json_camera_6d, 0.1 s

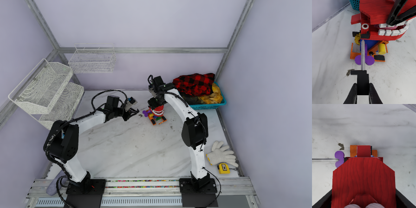R 4 3 896, -20 30 93, 85 -42 32, 80. L -142 55 906, 69 5 72, 53 65 -55, 17. Camera 883, 1 -62 -79
{"right": {"position": [0.004, 0.003, 0.896], "rotation": [-0.489, -0.855, 0.172, 0.849, -0.421, 0.319], "gripper": 0.080}, "left": {"position": [-0.142, 0.055, 0.906], "rotation": [0.497, -0.760, -0.419, 0.528, 0.648, -0.549], "gripper": 0.017}}

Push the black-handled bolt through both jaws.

{"right": {"position": [0.004, 0.003, 0.896], "rotation": [-0.489, -0.855, 0.172, 0.849, -0.421, 0.319], "gripper": 0.038}, "left": {"position": [-0.141, 0.048, 0.901], "rotation": [0.489, -0.751, -0.444, 0.529, 0.660, -0.534], "gripper": 0.000}}
